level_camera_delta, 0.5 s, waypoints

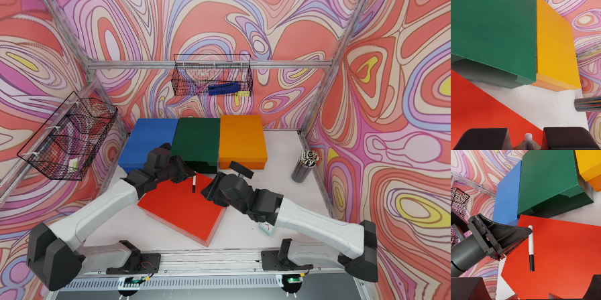R -64 615 300, -58 51 64, 69 72 5, 37. L -133 666 413, 48 59 65, 76 -65 3, 7. Camera 866, 0 77 64, 100 0 0

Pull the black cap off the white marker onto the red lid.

R492526504497503497501 L520497492498502492493
